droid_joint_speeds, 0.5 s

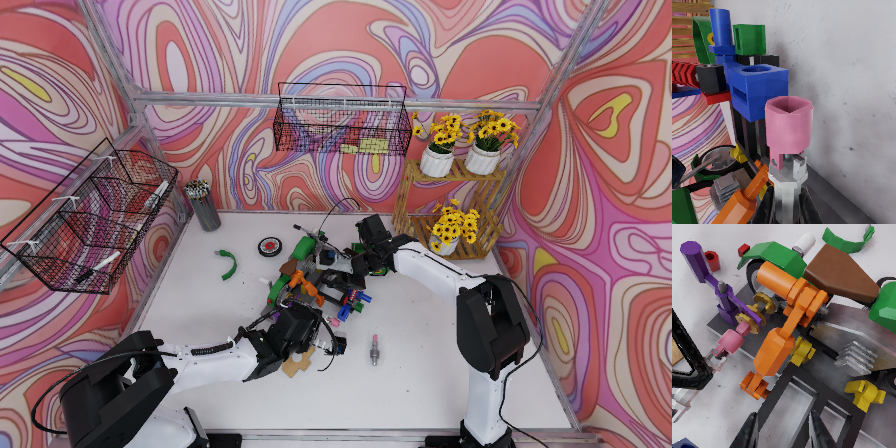R joints 29 113 89 -36 -38 -59, 366 13 131, 4 73 -68, 99 8 14, 30. L joints -49 85 33 15 -16 78, 289 49 74, 71 -39 -59, -52 28 -81, 13. Camera -90 15 818, 70 -1 -72, 0 -100 2

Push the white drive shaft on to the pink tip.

[0.00, 0.00, 0.00, 0.00, 0.00, 0.00, 0.67, 0.03, -0.02, -0.01, 0.00, 0.03, 0.02, 1.00]
